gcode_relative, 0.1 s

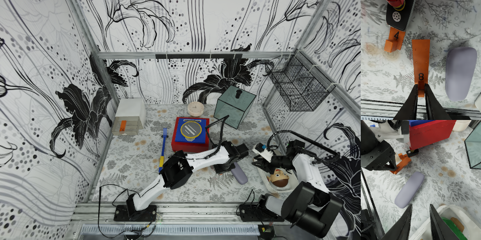R 214 -303 133, 38 56 -74, 83 -56 0, 36. L 196 -132 62, 8 -4 -100, 27 -96 6, 11. Camera -137 80 901, 63 1 -77, 0 -100 -1

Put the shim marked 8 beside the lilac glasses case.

T1 G91 G1 X0.0 Y0.0 Z0.0 A0.0 B0.0 C0.0 S35.1
T2 G91 G1 X-0.1 Y0.1 Z-2.6 A0.0 B0.0 C0.0 S0.0
